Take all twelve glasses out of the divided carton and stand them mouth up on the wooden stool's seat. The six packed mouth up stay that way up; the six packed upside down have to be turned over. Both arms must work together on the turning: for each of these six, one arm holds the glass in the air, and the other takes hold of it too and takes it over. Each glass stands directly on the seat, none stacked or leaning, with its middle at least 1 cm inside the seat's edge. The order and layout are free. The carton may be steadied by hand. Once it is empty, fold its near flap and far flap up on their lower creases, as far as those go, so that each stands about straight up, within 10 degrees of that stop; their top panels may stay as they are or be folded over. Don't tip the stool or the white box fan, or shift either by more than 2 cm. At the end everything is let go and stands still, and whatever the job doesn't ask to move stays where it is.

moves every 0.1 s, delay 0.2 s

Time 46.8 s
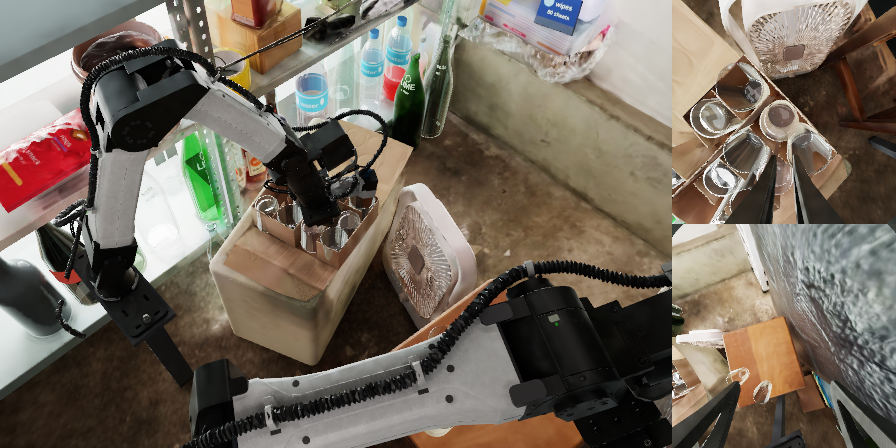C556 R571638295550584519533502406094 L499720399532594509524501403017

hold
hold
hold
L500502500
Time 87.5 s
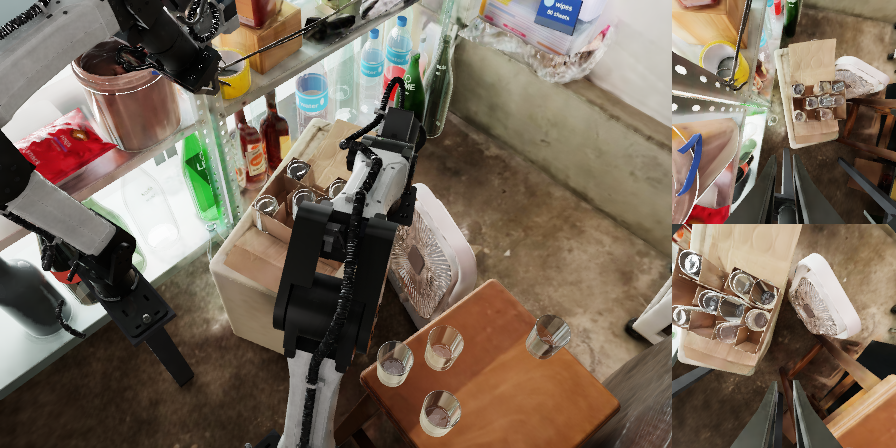C556 R519693385503596528599502483017 L451653418523591534581501442018

R473506525500489500500
R471508523500488501500
R471509524499488501500
R468510530500486500500
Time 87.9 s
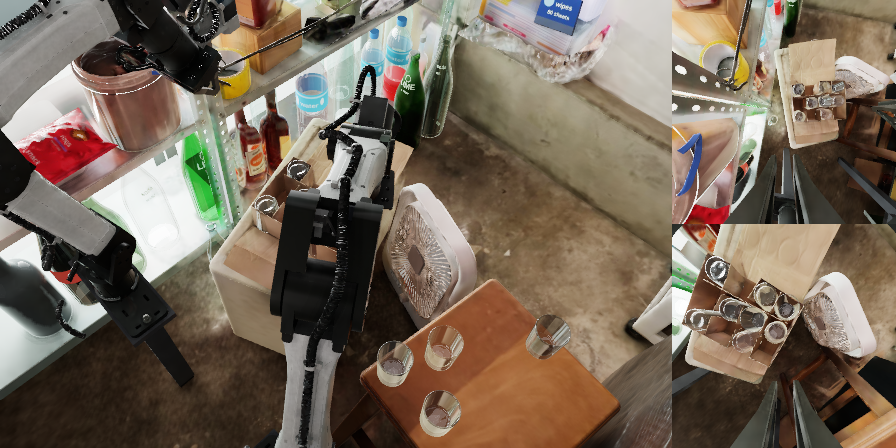C556 R511695394500595530600502494017 L451653418523591534581501442018

R472510522499489500500
R470513518497488501500
R471516519497488501500
R469520524497487501500
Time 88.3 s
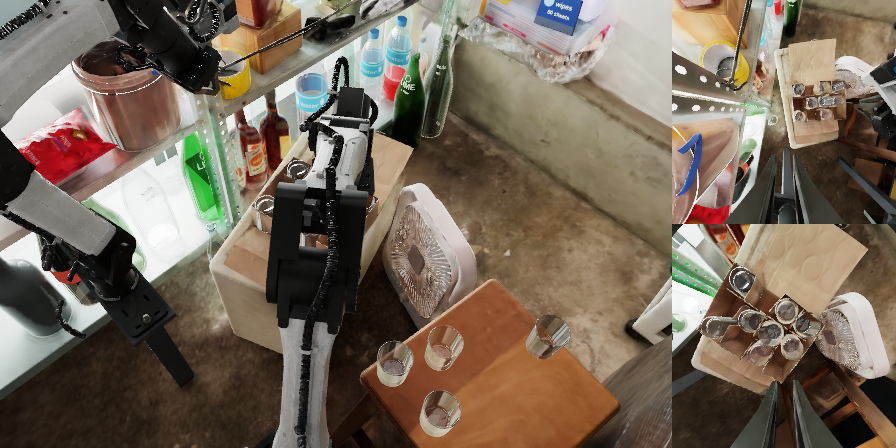C556 R502697402497595531600502504017 L451653418523591534581501442018

R474518514497489501500
R476526508496490501500
R482529505496492501500
R485531509497493500500
